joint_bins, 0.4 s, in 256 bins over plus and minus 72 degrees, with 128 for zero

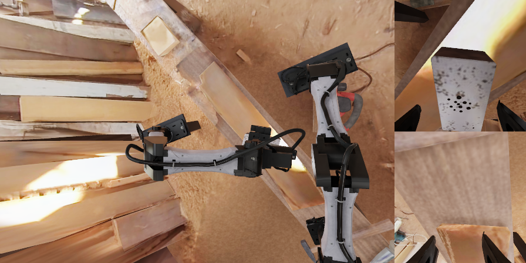R joints 162 141 132 -81 1 -21, -453 -166 69, 0 -1 -100, -6 100 -1, 55. L joints -113 121 98 -69 1 5, -158 -57 72, 1 1 -100, -88 47 0, 92. Camera -65 -190 898, 3 38 -93, -35 -86 -36

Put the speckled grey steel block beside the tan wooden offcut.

128 132 124 134 128 127 152 128 130 120 139 128 127 144
